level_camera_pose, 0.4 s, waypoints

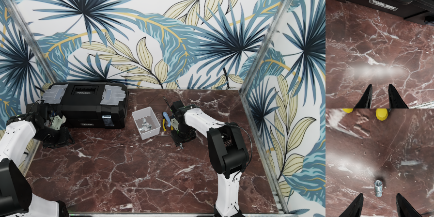R 106 839 457, 0 100 2, 91 -1 42, 51. L -395 751 404, 27 93 24, 95 -30 11, 27. Camera 880, 1 78 62, 100 -1 0
R526710364500600502591499542051 L401688351527593524595470511027

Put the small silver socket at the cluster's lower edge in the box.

R527716363502600498590499543052 L401688351527593524595470511026
